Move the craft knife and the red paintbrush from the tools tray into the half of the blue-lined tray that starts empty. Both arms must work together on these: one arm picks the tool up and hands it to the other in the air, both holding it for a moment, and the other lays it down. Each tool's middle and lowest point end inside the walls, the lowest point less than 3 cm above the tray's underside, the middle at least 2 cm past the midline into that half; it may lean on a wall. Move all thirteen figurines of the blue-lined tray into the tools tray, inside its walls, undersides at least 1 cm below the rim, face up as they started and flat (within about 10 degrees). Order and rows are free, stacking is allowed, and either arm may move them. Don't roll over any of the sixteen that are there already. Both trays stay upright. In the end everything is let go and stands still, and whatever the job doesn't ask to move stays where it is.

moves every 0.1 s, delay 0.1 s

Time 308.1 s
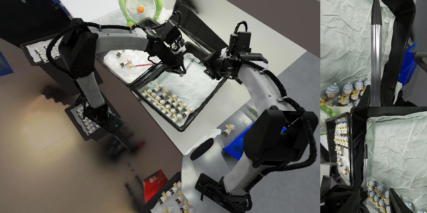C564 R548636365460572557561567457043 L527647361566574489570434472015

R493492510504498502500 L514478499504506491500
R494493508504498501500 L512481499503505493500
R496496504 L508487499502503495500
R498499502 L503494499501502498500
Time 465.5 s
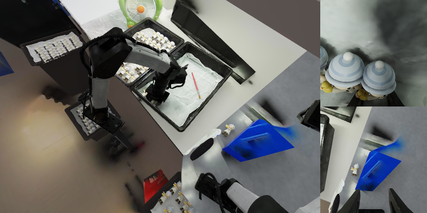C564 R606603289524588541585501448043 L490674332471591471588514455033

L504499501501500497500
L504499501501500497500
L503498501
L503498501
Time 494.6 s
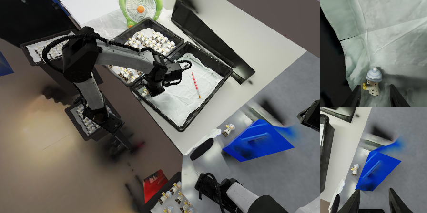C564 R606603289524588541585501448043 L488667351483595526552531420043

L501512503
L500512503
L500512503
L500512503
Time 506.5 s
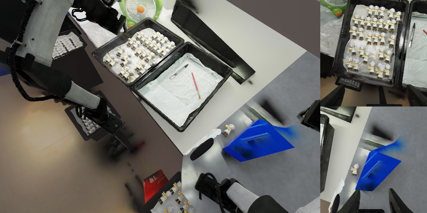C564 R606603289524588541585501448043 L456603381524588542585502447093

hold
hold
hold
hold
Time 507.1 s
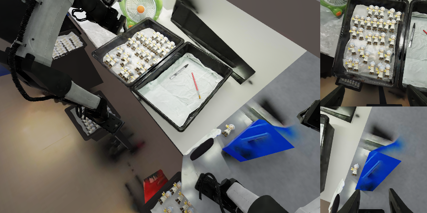C564 R606603289524588541585501448043 L456603381524588542585502447093

done
